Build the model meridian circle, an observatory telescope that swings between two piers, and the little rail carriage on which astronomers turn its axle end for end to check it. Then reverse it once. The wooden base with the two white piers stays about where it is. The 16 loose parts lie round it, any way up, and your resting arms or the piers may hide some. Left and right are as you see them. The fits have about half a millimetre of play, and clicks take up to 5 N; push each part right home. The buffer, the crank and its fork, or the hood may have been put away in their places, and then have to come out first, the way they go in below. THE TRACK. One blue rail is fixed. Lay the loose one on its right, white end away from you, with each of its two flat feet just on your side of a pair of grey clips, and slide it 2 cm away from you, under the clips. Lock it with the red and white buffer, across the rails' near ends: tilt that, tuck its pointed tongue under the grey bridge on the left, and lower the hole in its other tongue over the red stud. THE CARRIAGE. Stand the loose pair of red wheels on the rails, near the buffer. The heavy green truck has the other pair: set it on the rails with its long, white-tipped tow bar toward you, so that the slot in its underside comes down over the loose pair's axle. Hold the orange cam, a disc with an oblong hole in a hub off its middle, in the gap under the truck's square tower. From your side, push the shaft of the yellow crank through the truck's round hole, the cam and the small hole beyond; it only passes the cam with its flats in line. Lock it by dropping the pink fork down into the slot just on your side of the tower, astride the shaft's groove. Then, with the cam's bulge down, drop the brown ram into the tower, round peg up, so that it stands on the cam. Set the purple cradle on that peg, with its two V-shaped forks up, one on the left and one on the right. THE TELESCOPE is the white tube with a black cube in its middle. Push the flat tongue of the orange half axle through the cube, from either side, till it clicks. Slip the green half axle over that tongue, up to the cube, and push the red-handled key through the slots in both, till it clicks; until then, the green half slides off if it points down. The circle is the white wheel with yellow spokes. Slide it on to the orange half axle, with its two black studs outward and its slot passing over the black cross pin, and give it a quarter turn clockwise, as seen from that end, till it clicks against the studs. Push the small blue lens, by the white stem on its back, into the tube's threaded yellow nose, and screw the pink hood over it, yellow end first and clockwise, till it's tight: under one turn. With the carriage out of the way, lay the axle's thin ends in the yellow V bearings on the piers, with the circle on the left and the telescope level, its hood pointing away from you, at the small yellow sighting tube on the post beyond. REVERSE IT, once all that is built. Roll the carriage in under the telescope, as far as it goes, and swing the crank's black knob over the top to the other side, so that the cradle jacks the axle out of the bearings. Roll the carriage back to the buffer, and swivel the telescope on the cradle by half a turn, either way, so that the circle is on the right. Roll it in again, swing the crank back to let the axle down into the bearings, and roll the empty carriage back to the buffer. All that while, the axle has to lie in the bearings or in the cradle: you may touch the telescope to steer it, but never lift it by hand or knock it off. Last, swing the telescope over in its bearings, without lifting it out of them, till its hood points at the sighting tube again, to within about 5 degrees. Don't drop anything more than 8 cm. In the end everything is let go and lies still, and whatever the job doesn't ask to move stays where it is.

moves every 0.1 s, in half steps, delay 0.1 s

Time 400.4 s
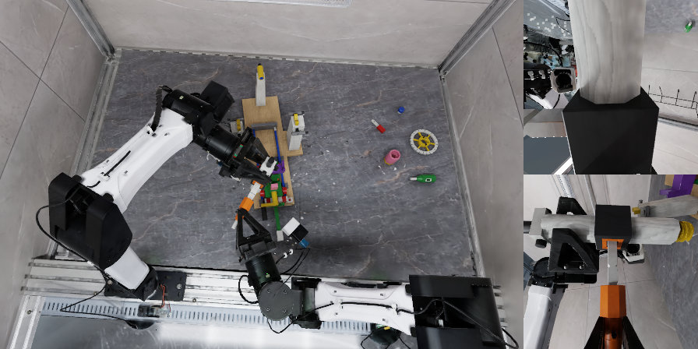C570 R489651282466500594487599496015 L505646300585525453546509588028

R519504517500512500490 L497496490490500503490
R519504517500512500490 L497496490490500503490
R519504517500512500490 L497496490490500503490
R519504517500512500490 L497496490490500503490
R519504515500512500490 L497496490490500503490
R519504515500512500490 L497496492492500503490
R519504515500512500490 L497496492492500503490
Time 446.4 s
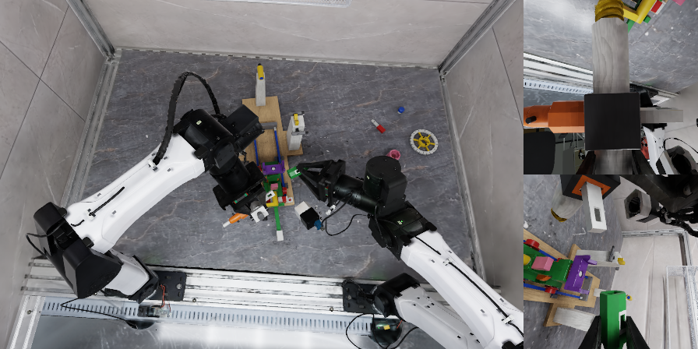C570 R519656306420535549476407527021 L498658285544580460583481553026

R478510467518480497490
R478514471514484497490
R482516477510488497490
R485516481506492498490
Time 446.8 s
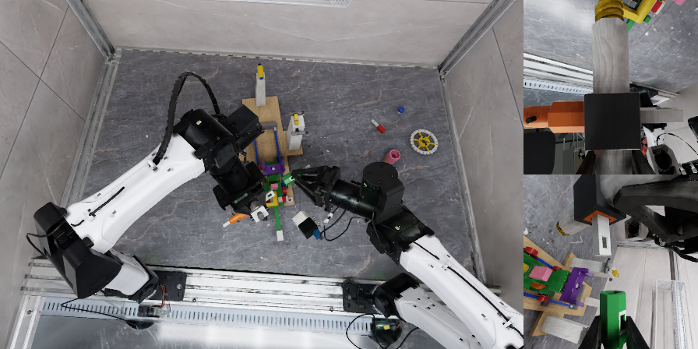C570 R516655302416532545473405517021 L498658285544580460583481553026

R487516485
R489518487
R491520491
R491522491
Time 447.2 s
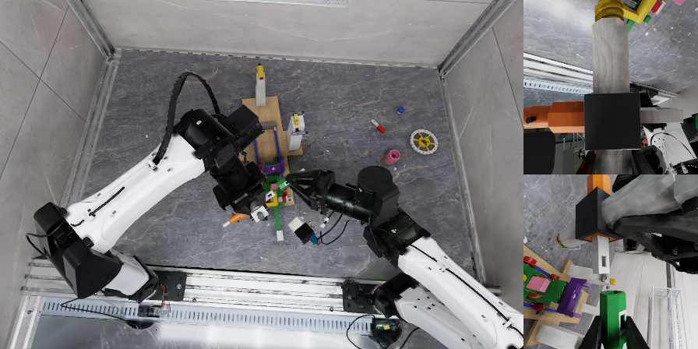C570 R513655300415531542472405514021 L498658285544580460583481553026

R496520494
R500520498
R504518502
R504518500
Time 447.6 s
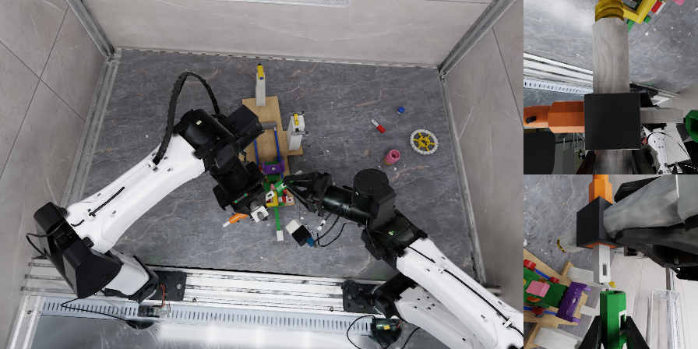C570 R511655299415531542472405513021 L498658285544580460583481553026

R504520500
R504520498
R502516498
R502508500
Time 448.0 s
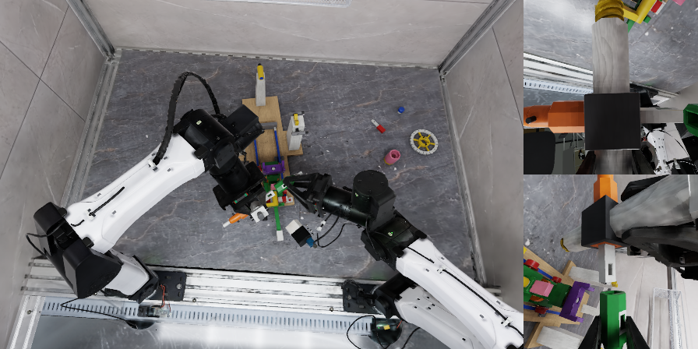C570 R512657299415532543471405514022 L498658285544580460583481553026

hold
hold
R500504500
R500504500
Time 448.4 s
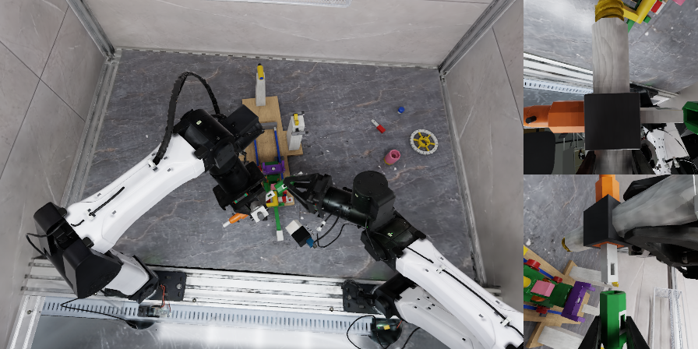C570 R512657299415531543472405514022 L498658285544580460583481553026

R496504496500498498490
R490506495502496496490
R490506495
R494504496
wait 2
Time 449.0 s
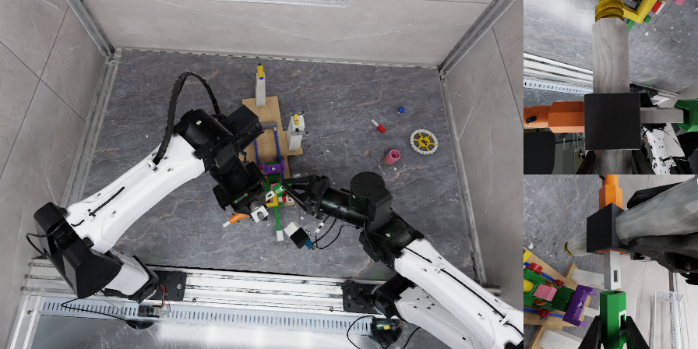C570 R511658298415532542471405514022 L498658285544580460583481553026

hold
R496500498504498498490
R494500496
R492502495
R492502495
R490502495
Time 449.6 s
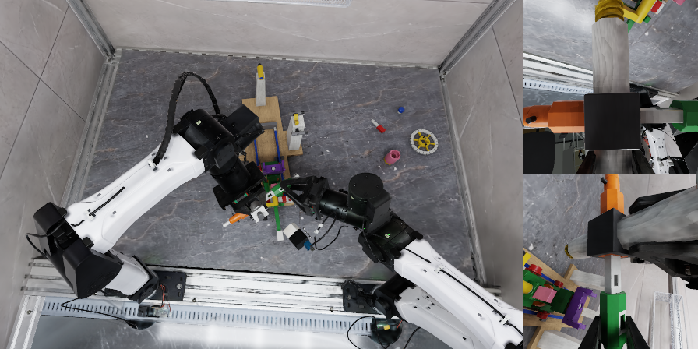C570 R510658297415532542470405513022 L498658285544580460583481553026

R487502493
R490502495
R496502498
hold
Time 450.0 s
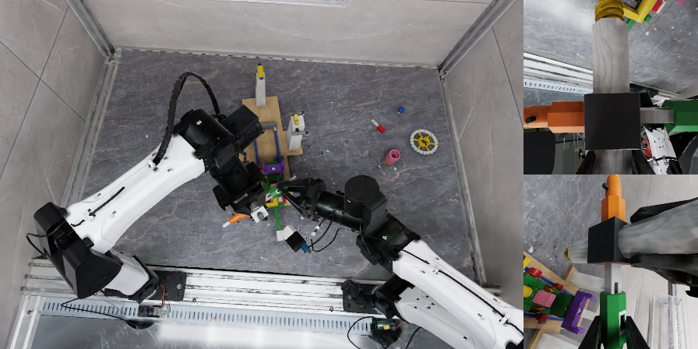C570 R509658296415533542469406512022 L498658285544580460583481553026

hold
R490504495
R483506487
R483506489
R485506491
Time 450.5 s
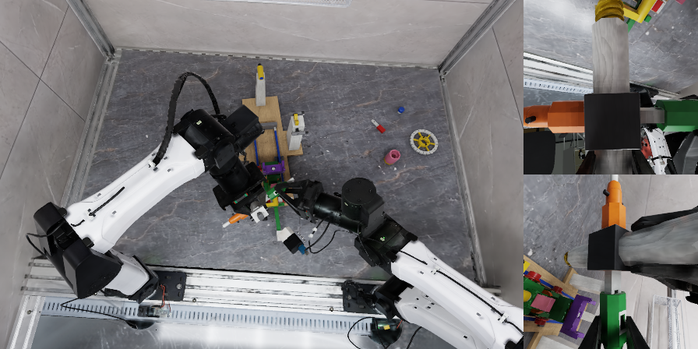C570 R507658295415532542469405511022 L498658285544580460583481553026

R485506491
R485506489
R487506491
R487506491
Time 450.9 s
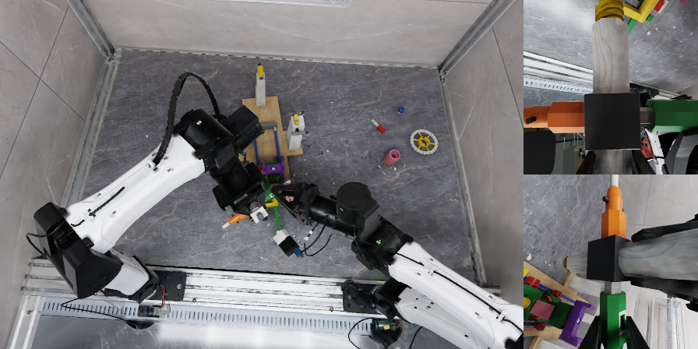C570 R505659294415532543469405511022 L497658284543580459583482553026

R485504489 L502500504
R485504489 L504498504
R483502487 L506496504
R485502487 L508496503
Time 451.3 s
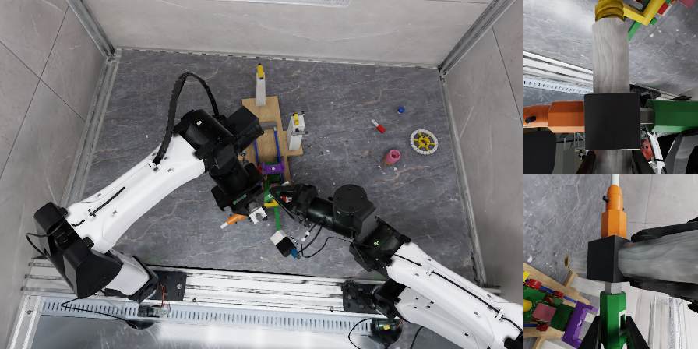C570 R504659294416533544469406513022 L496659284542581459583483553026

R487500487500494502490 L508494503
R489500489500494502490 L510494503500500494490
R489500489500494502490 L510494503500500494490
R489500487500494502490 L510494503500500494490
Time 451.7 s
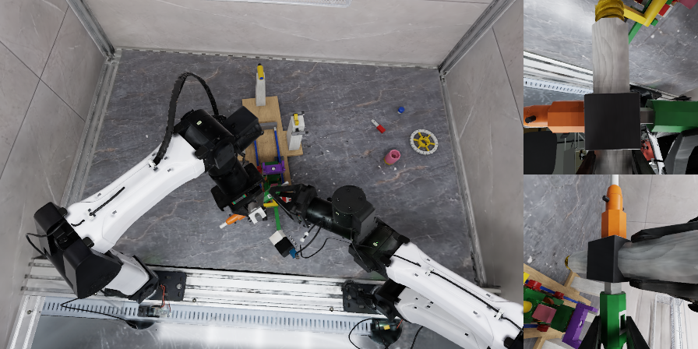C570 R504660294417533544470406513022 L496659284541582459584484552026

R489500489500494502490 L510494503
R489500489500494502490 L510494501
R489500489500492502490 L510494503500500494490
R491500489502494500490 L510494503502500494490
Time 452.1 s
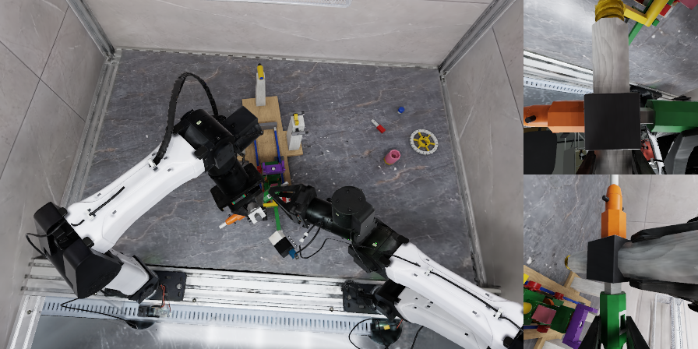C570 R504660294417532545470405513022 L496659284541582459584484553026

R491500489502494500490 L512494503502500494490
R491500491502494500490 L512494503502500494490
R493500490502492500490 L512494505502500494490
R493500490502492500490 L512494505501500492490
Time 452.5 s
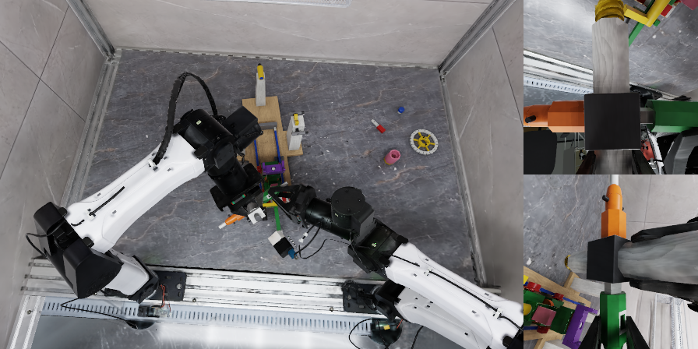C570 R504660294417532545471405513022 L496659284541582459584485553026

R493500490502492500490 L512494505501500492490
R493500490502492500490 L512494505501500492490
R493500490502492500490 L512494505502500494490
R493500490502494500490 L512494505502500494490
R493500490502494500490 L512494505501500492490
R502498498 L512494505502500494490
R511496507500496500490 L512494505502500494490
R511496507 L512494505502500494490
R512496505500494500490 L510494503
R512494503500492500490 L504496498
R515496507 L491502493
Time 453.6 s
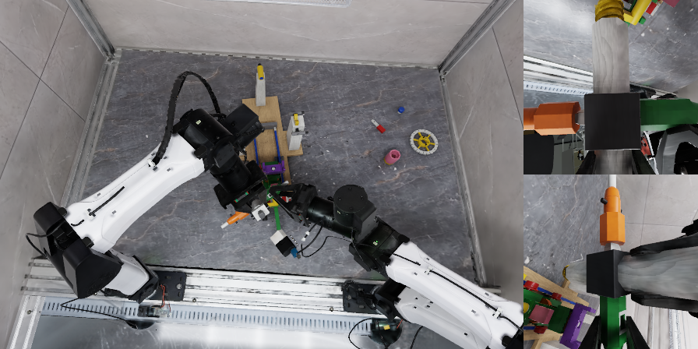C570 R504659294415531543471405512022 L498658286545580461582479553026

R512498505 L491502493496502504490
R508500503496498500490 L489504493498502506490
R504500502 L489504493498502506490
R502502500498498498490 L489504493498502506490
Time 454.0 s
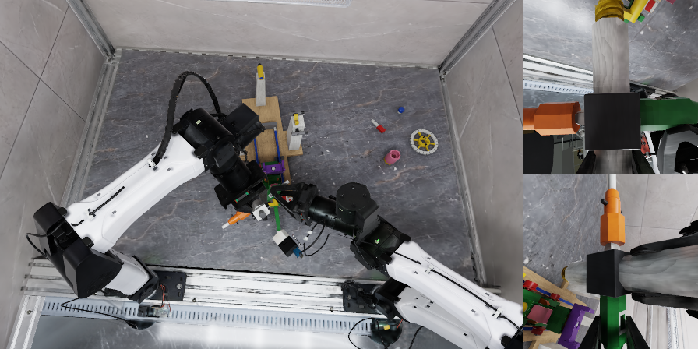C570 R504659294414530541471405510022 L499658286546580460582479553026

R502502500498500496490 L490504495498502506490
R502502502 L490504495498502506490
R502502500498504496490 L492506495
R502502502498506498490 L494506498
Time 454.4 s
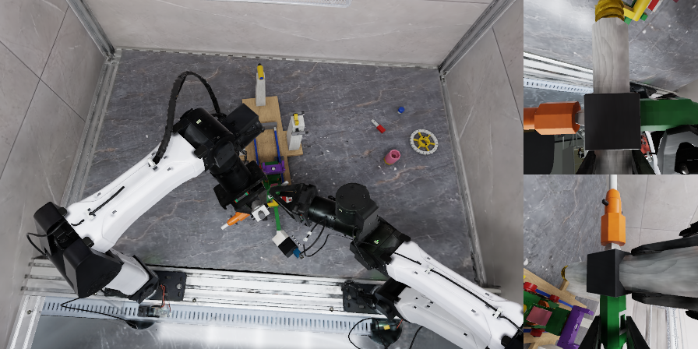C570 R504659293414530540471405510022 L498658285545580459583480553026

R502504504498508498490 L496506500
R504504506498506498490 L498504502
R505504508496504500490 L498504504
R504504506498504498490 L500504504
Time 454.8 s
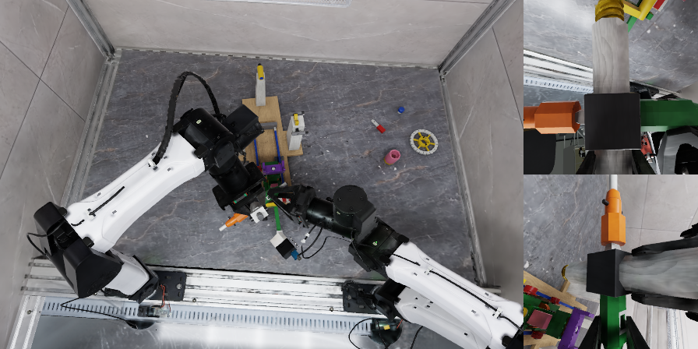C570 R503659293414531541471405510022 L497658284544580459583482553026

R502504504 L500504504
R500504502 L500504502
R500504502 L502502504
R498504500 L502502504
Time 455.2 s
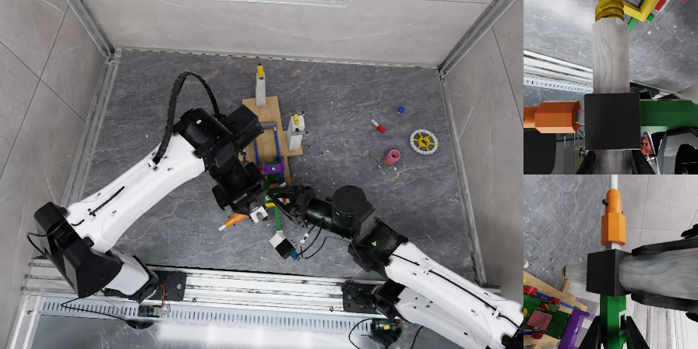C570 R503659293414531541471405510022 L497658284543580459583482552026

R498504500 L504502504
L504500504
L504500504
L506500504
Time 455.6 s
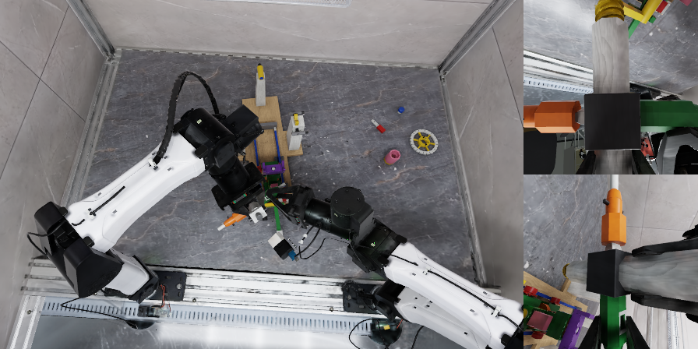C570 R502659293415531542471405510022 L497658284542581459584483552026

L506500504
L506500504
L506500504
L506500504
L504500502
L504498502
L504498502
L504498502
L504498502
L504498502
L504498502
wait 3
R500500498500498498514
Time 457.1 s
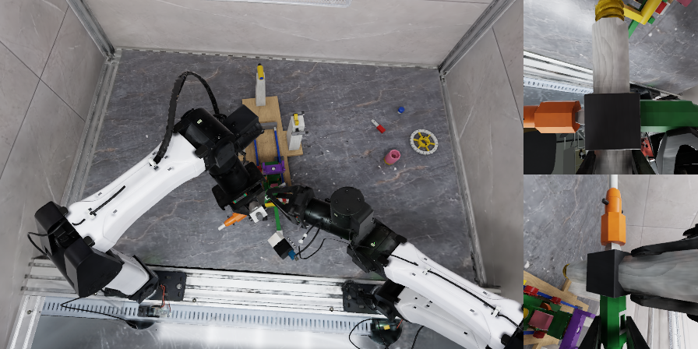C570 R503660293415531543471405511022 L497658285542581459583483552026

R500500498500498498510
R500500498500498500507
R503492510 L481504489495500510490
R503492508 L481504489495500510490
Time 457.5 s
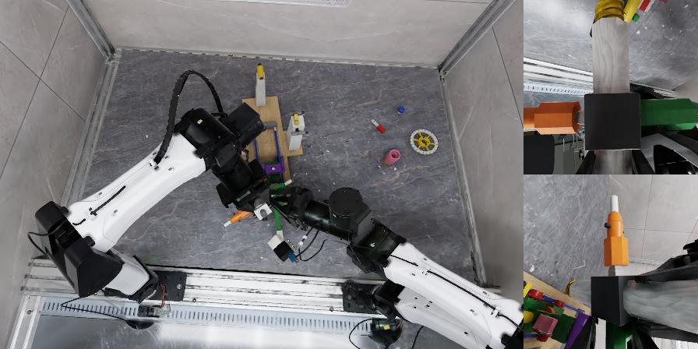C570 R502660292415533540470406512032 L500658286547579461582477552026

R503492508 L481504489495500508490
R503492508 L483504489495500508490
R503492508 L483504489495500508490
R503494508 L483504491497500508490
R503494508 L487504493497498508490
R503494508 L490504495498498506490
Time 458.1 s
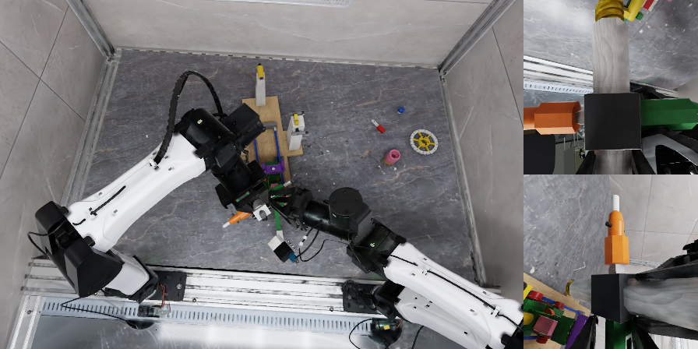C570 R502660291414533539470406512032 L499658285546579460583479552026

R503492508 L492504499
R503492508 L494504500
R500494506 L494504500
R500496504 L496502500
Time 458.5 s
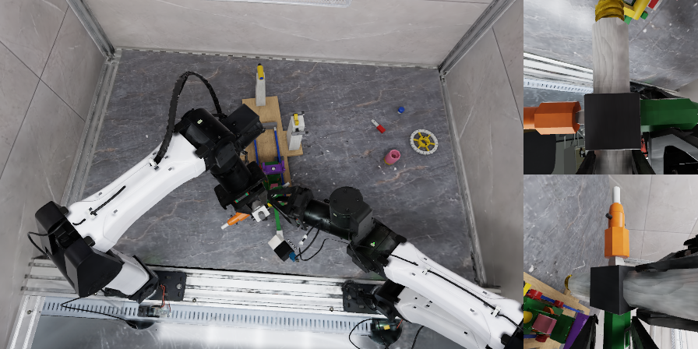C570 R502660292414532540470405512032 L498658285545580459583480552026

L496502500
L496502500
hold
hold
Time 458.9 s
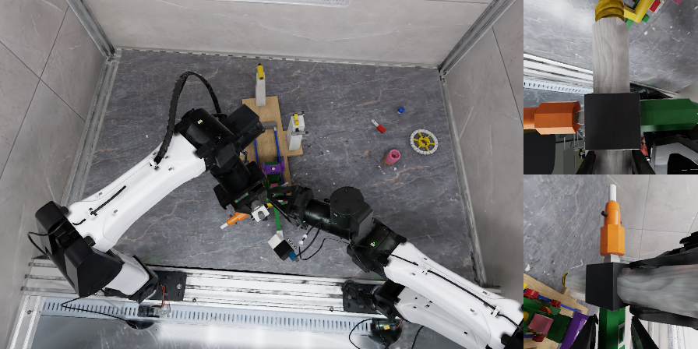C570 R502659292414531541471405511032 L498658285544580460583481552026

hold
hold
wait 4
R517494491
R533490486
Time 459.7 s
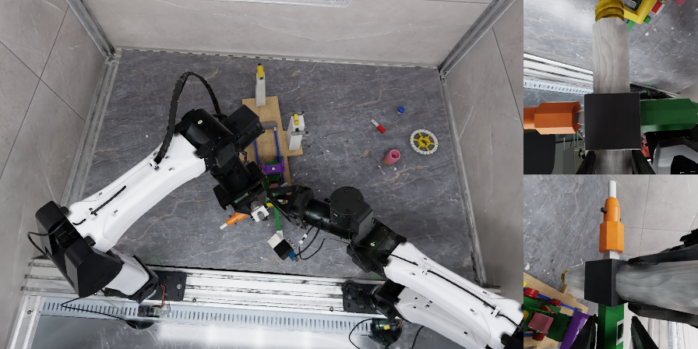C570 R502659292414531541471405511032 L498658285544580460583481553026

R543488481
R535500480
R526508476496494498500 L500504500
R524516474494494496500 L500506500
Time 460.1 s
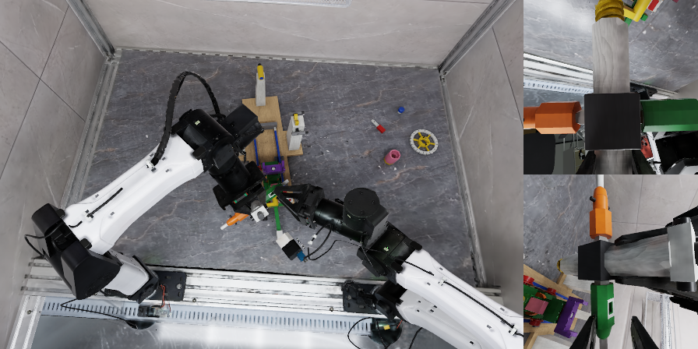C570 R507654292415528544473404509032 L498657285545580460583480552026

R526522474492494495500 L500506500
R524526472491494493500 L500504500
R522530474489494493500
R520532475489494493500
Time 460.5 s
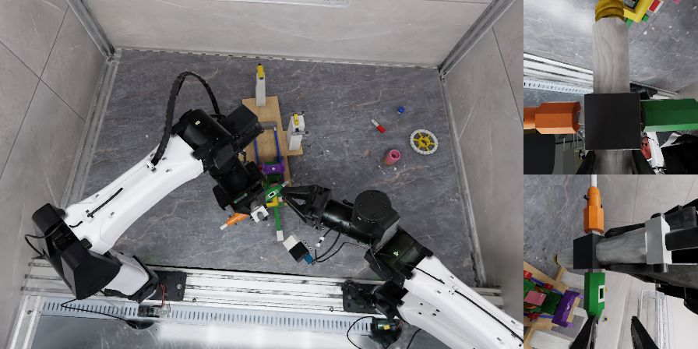C570 R510652291414526544474404507032 L498658285544580460583480552026

R520532477489496493500
R518532477489496493500
R513534479489494493500
R509536483489494493500
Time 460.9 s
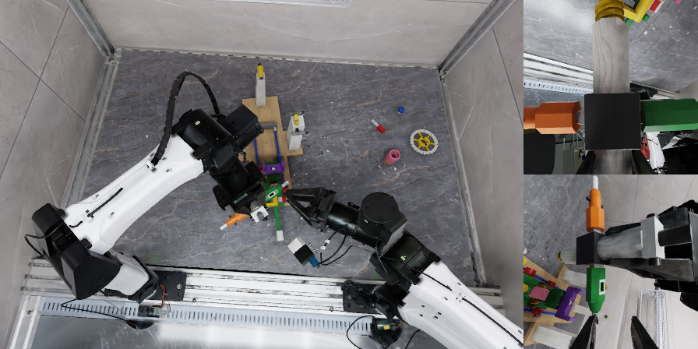C570 R512651289414527544474404507032 L498658285544580460583480552026

R507538483489494493500
R505536484489496493500
R505534486489496493500
R503528488492496495500
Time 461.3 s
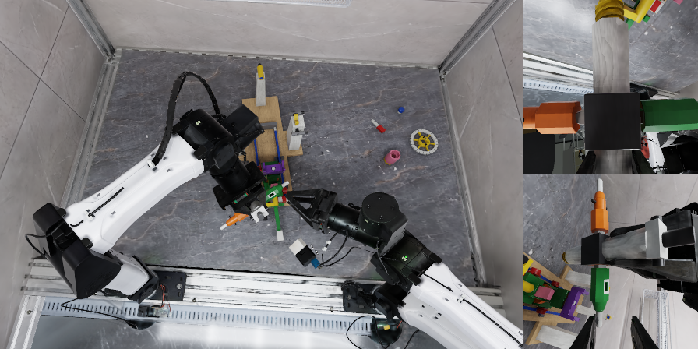C570 R513653289415529543472404509032 L498658285544580460583481552026

R501514492
R502506496
hold
hold
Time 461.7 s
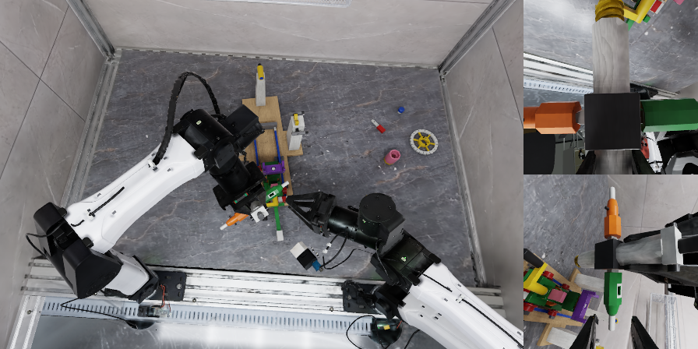C570 R513656287414532541470405512032 L498658285544580460583481552026

hold
hold
R510500503496504500500
R521502507492508499500
R533502510486514497500 L492496497500504494490
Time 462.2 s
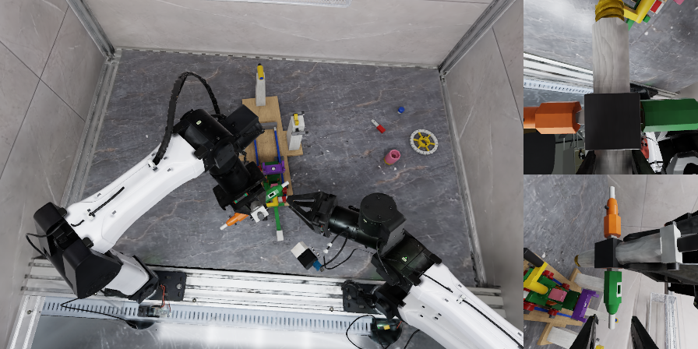C570 R514656288415532542470405512032 L498658285544580460583481552026

R539502509480516497500 L481494493499510490490
R545500511476520498500 L473490486499516484490
R547492513474520498500 L467482480498520476490
R547486513474520498500 L464472472500522468490
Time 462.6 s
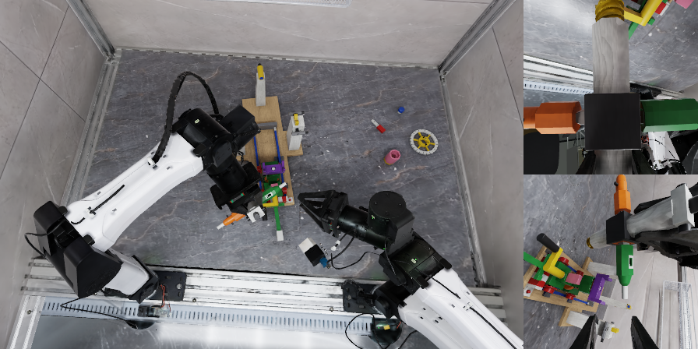C570 R521658290420538546469408523031 L495660285543580458584480550026

R547486513474520498500 L464464466501524464490
R547492509474520498500 L465460462503524460490
R547496509472520498500 L469460462505524458490
R547494509472520498500 L473462462505522458490
